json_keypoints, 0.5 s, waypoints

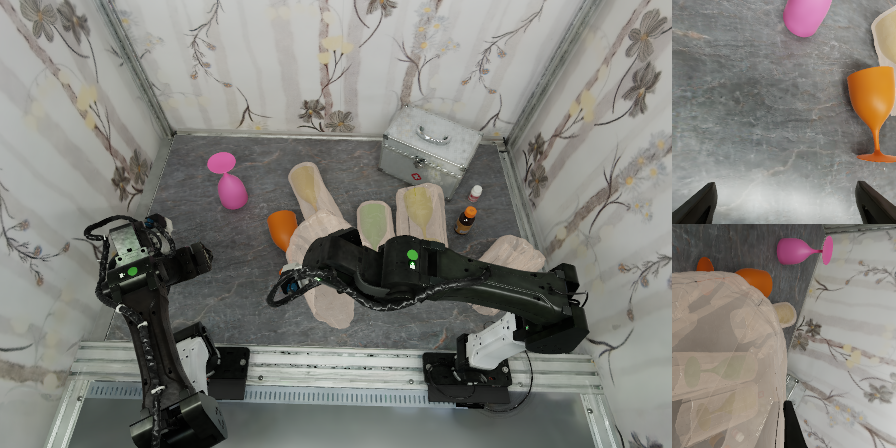R 153 17 332, 72 34 -61, 53 30 79, 3. L 183 335 172, 58 -11 -81, 24 -92 30, 94. Camera -190 9 951, 53 0 -85, 2 -100 1
{"right": {"points": [67.1, -23.8, 404.9, 147.0, 13.5, 322.6, 159.3, 20.6, 341.2]}, "left": {"points": [113.3, 348.0, 268.8, 196.4, 282.0, 189.0, 169.5, 387.3, 155.1]}}

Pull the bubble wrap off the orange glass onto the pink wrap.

{"right": {"points": [70.6, -64.4, 440.3, 164.7, -34.7, 371.4, 173.2, -28.6, 388.4]}, "left": {"points": [113.4, 348.0, 268.8, 196.4, 281.7, 189.2, 169.7, 386.9, 155.0]}}
